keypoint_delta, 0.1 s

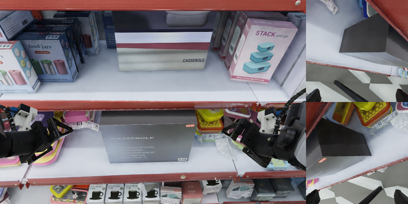R 254 470 335, -32 71 63, 74 60 -29, 93. L -271 460 327, 40 69 60, 74 -63 23, 93. Camera 428, 1 68 73, 100 -1 0

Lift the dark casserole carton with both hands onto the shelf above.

R500534512493481503470502495 L495537512509476500536499490
